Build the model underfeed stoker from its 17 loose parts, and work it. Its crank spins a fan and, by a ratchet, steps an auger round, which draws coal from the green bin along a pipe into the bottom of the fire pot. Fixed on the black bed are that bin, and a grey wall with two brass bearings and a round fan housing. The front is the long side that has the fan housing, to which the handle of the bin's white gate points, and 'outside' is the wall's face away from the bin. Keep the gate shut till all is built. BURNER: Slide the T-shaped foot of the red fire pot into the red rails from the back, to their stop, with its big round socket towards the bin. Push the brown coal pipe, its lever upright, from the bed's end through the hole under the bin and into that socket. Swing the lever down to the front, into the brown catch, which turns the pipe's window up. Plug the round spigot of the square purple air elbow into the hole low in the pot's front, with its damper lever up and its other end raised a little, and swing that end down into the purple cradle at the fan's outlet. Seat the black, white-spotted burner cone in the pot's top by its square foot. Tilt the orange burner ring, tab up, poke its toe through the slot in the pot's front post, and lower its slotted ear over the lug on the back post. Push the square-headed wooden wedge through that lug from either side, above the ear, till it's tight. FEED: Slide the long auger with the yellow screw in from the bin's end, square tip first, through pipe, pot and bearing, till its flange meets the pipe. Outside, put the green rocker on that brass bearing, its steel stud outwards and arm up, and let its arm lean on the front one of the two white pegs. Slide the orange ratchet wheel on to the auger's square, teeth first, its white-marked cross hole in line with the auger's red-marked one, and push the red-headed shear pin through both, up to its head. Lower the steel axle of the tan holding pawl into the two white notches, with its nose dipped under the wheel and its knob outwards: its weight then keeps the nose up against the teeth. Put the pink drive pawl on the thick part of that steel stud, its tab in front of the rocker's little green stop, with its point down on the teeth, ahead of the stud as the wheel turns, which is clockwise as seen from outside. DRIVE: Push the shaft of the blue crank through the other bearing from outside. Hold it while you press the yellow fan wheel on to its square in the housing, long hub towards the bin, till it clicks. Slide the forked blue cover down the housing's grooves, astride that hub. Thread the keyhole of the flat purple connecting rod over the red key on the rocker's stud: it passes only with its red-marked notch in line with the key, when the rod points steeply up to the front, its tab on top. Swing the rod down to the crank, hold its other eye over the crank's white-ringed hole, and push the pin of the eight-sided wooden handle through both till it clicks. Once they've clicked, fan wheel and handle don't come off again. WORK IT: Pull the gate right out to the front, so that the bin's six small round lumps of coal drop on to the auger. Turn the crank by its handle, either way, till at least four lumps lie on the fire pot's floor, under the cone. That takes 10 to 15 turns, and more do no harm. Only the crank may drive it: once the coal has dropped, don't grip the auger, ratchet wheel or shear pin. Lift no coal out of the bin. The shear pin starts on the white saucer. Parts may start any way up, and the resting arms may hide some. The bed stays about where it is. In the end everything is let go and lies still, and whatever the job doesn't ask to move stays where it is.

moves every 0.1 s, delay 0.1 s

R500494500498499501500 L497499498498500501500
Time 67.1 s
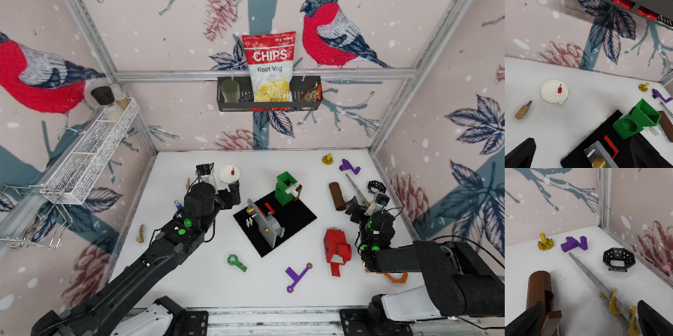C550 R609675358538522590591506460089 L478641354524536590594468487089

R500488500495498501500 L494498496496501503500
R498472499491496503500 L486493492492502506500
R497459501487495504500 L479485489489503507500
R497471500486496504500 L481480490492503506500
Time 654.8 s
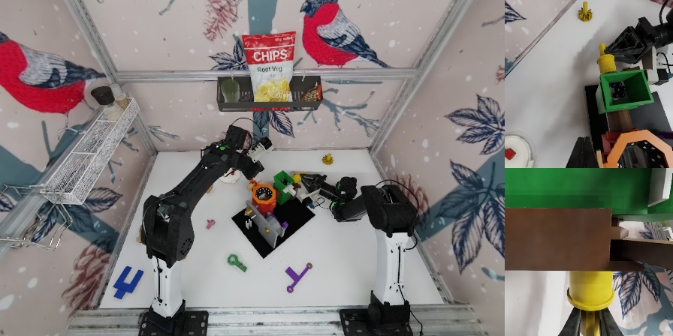C550 R549678392422497563502400497018 L509655379561572534550499413000

R488500491
R490499492
R493499495
R494499496
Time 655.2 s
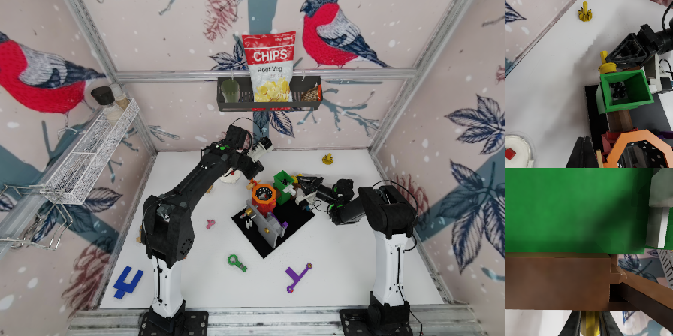C550 R545678389422497562502400498018 L509655379561572534550499413000

R495499496
R493499495
R494499496
R495499496
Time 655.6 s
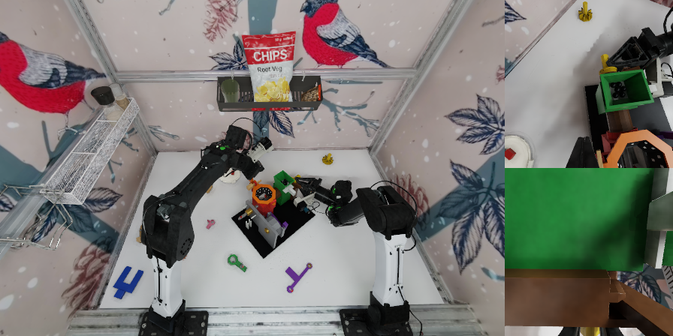C550 R543678388422497562501400498018 L509655379561572534550499413000

R496499496
R496499497
R498499498
R498499499
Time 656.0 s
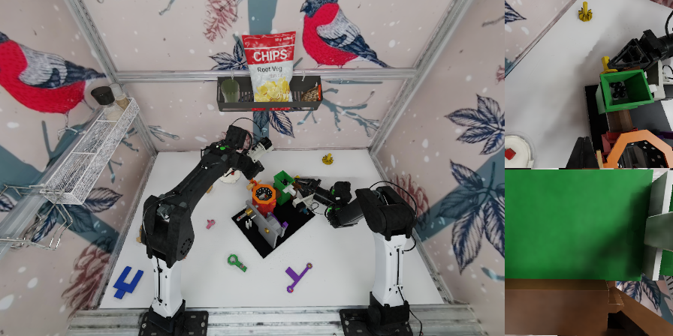C550 R543678387422497563501400498018 L509655379561572534550499413000

R498499499
R498499499
R498499499
R498499499
R498499499
R498499499
R498499499
R498499499
R498499499
R498500499
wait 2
R498500499500500500514
R498500499500500500514
R498501499499500500512
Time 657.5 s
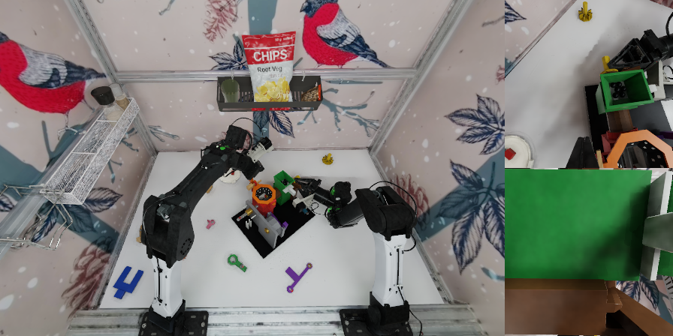C550 R543678387423496564501400496024 L509655379561572534550499413000

R499504498
R499505498497498500500
R499505498498498500500
R499505497498498500500
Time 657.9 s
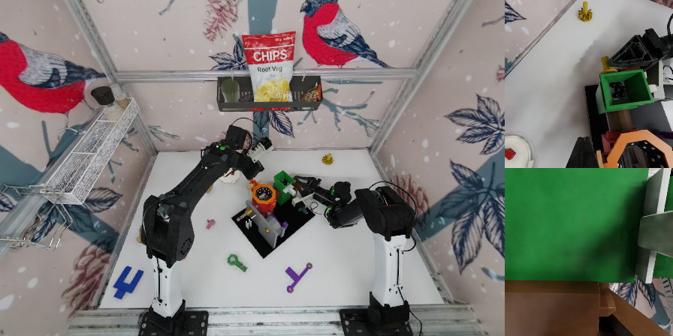C550 R542677388424496565501400495030 L509655379561572534550499413000

R499505497497498500500
R499505498498498500500
R499505498497498500500
R499505497498498500500
R499505498497498500500
R499505498498498500500
R499505497497498500500
R499505497497498500500
R499505498498498500500
R499505497497498500500
R499505497497498500500
R499505498497498500500
R502506497498498500500
R504507496497498500500
R512508492497498500500
R518509489497498500500
R518508490497497500500
R518507491497497500500
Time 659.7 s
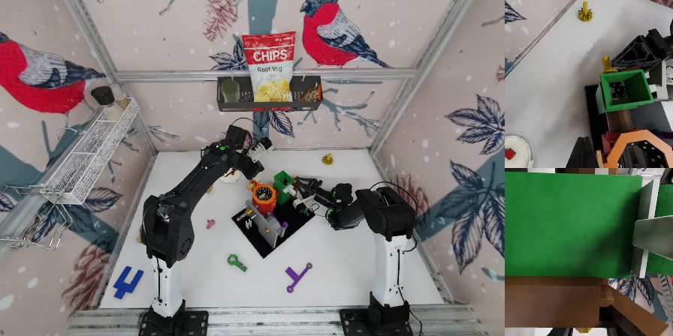C550 R544677385423495564502400494030 L509655379561572534550499413000

R520508493497498500500
R521509493496499499500
R521510495495500499500
R518510496495500499500
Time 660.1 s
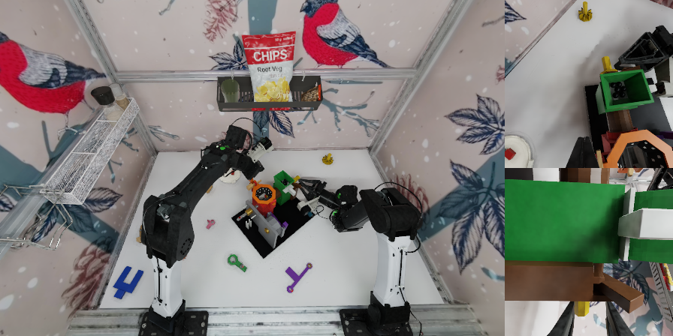C550 R547676383422494563502400493030 L509655379561572534550499413000

R515511497495500500500
R515512497495500500500
R517512497495500500500
R518512497494500500500
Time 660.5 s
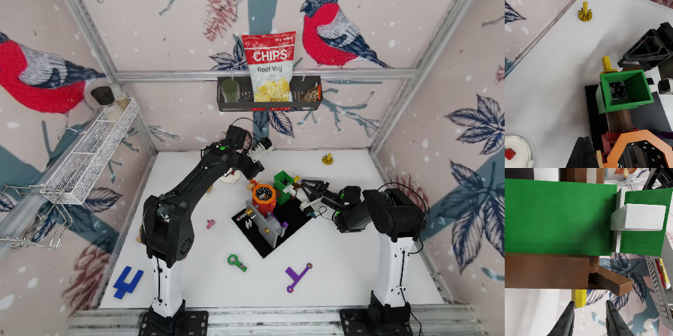C550 R549675382422494562502400492030 L509655379561572534550499413000

R516512498494500500500
R512512499494500500500
R510511499494500500500
R510512500494500500500
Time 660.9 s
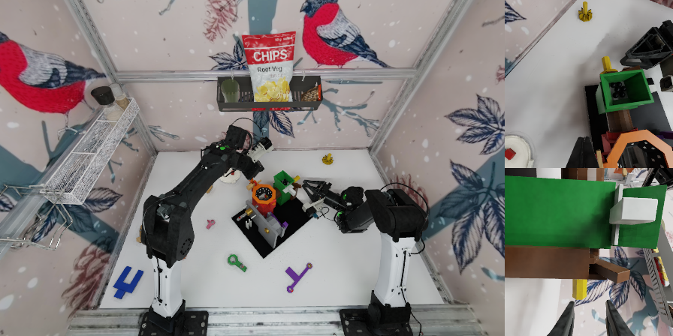C550 R551675381422494562502400492030 L509655379561572534550499413000

R510512500494501500500
R510512500494501500500
R510512500494501500500
R510512501494501500500
R510512501494501500500
R510512501494501500500
R510512501494501500500
R510512501494501500500
R509512500495501500500
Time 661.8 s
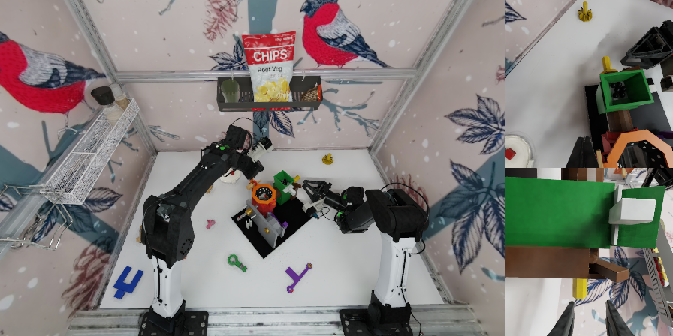C550 R551676381422494562502400492030 L509655379561572534550499413000

R505511500495500500500
R502509499496500500500
R500509499496499500500
R500508499496499500500
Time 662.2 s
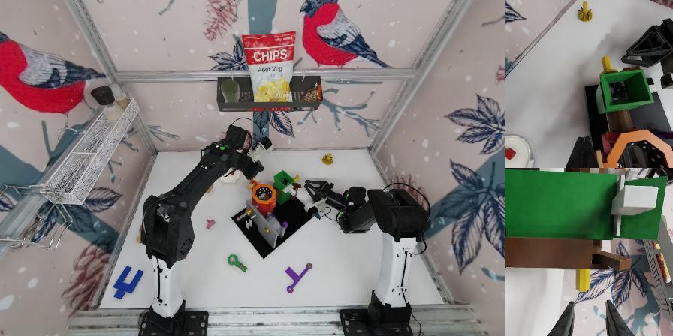C550 R553676381422495563502400494030 L509655379561572534550499413000

R500508499496500500500
R500508500497500500500
R501507500
R501507500
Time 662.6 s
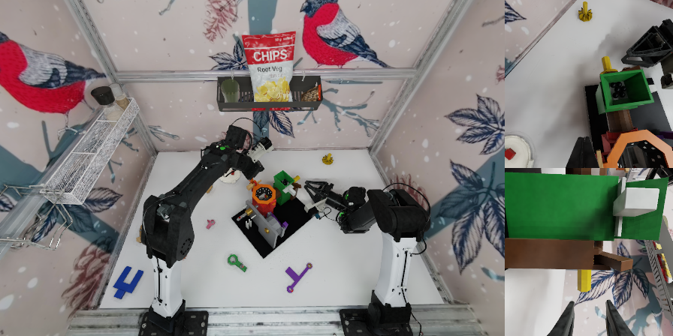C550 R553677381422495563502400495030 L509655379561572534550499413000

R501507500
R501507500
R501507500
R500507500
R500506500
R501506500
R501506500
R500506500
R500506500
R500506500
R501506500
R501506500
R500506500
R500506500
R500506500
R500505500
R500505500
R500505500
R503507500493502501500 L495496495498498500514
R505508500489504502500 L490493491496495499506
R507502496484506505500 L485494484491490499505
R509491493482508508500 L479493479488485498500
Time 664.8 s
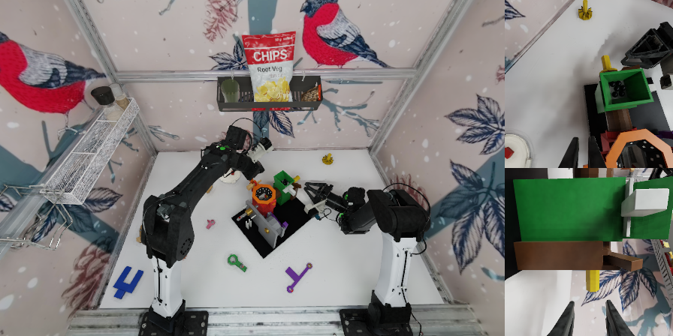C550 R553680380423500563502400502030 L509656379560573532551496414006

R510480492480510510500 L477490474486482498506
R511476492479511511500 L477489471484480498505
R512480492476511512500 L480491468483478498507
R513485491474512512500 L481495465482478499505
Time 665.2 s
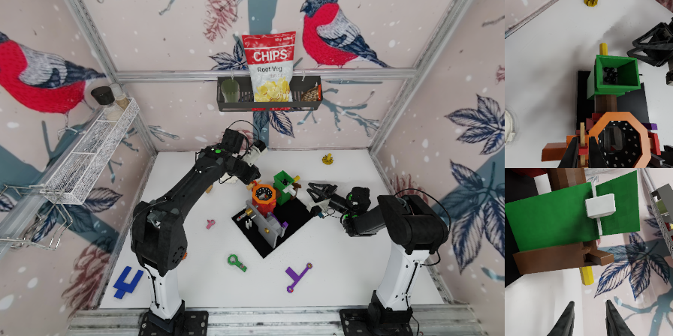C550 R556673376428506569513403522030 L504655370556577530564482425011

R513488490473512513500 L482498462481477500507
R513490488472513513500 L482498462481476500505
R513490488472513513500 L484498460481476500508
R512490487472513513500 L484498459481476501505
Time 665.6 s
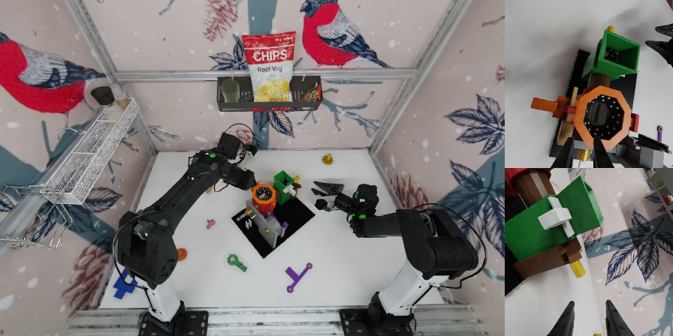C550 R559667373434514574527413541030 L499655360550582527578470445020

R512485490474514513500 L484498459482476501507
R512481492475514513500 L483499458482476502505
R512482491475515513500 L482500457482475503508
R512481490475515513500 L481500457482475503505
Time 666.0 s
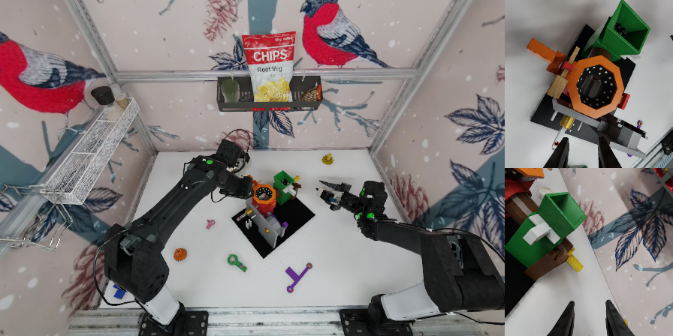C550 R562662370440523577540425553030 L497654350545586523587464466028

R511481489475515512500 L480500457483474504507
R510481487475515512500 L480501456483474505505
R509482486475515512500 L479501455483474506508
R509483484476515512500 L479502454484474507505
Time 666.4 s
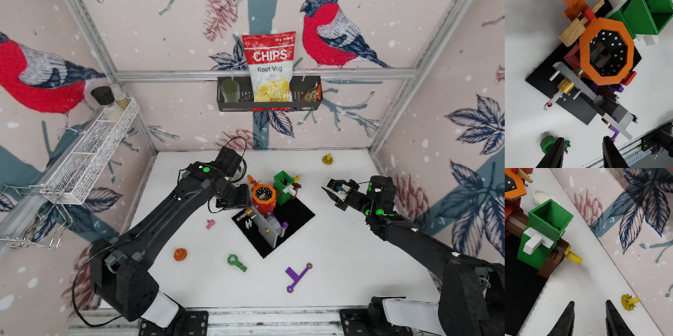C550 R565656366448534579556444561030 L494654338539590518592461491036

R508483483476516511500 L477504453484473508507
R507482482476516511500 L476505452484473509505
R507480482477516511500 L475508453485472510508
R508479481478517511500 L474512453486472511505
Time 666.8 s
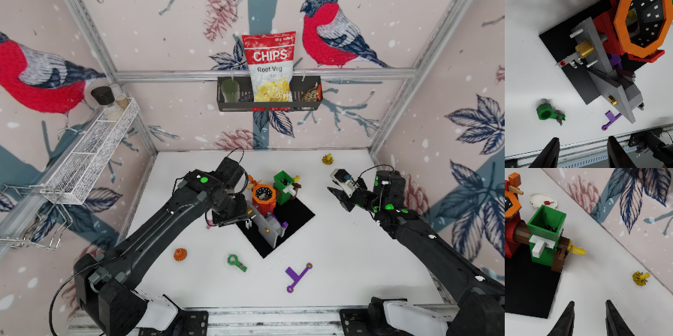C550 R569651361455546577570464562030 L491654326532594512593467518045

R508480480478518510500 L476519457488471511507
R508480479478518510500 L477524462490471511505
R508480479478518509500 L480531472492471512508
R509481479478519509500 L483535480493470512505
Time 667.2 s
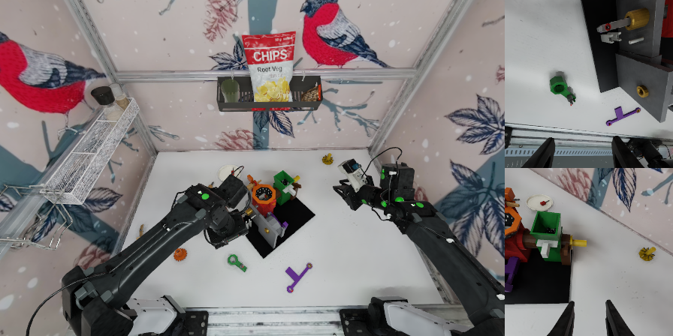C550 R571645357463557573582484554030 L487660314521598506588478543054

R509483479478519508500 L486540489495470512507
R509484479478520507500 L488543495496470513505
R507491484483515505500 L491532499498478511500
R507492484483515504500 L492532501498478511505
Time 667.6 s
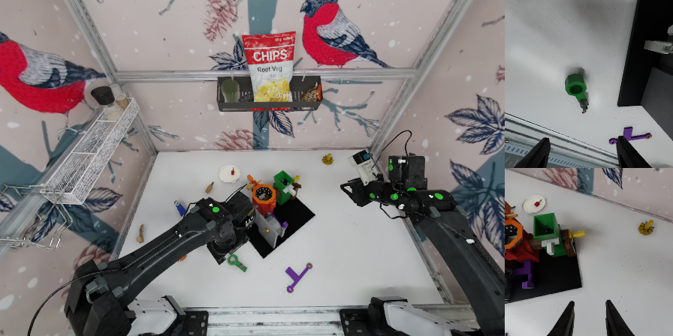C550 R575638351471569566592502538030 L485674310509600502574492567062

R508491482482516504500 L492532501500478511505
R505489487487513503500 L490526500500482509500
R506486486488514503500 L490527499500485509500
R506488484487514503500 L490524500501487507500
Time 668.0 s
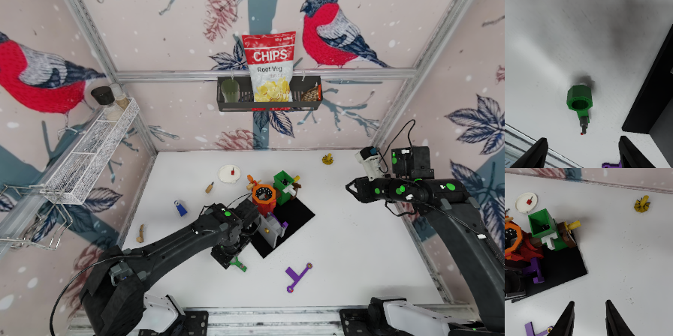C550 R577636347476576560596510526030 L485681311504600502563496577066

R506488486488513502500 L490524499500490508500
R505487487489513502500 L490518498500493506500
R505489487489512501500 L492511499501495505500
R504490488490511501500 L492507499501497504500
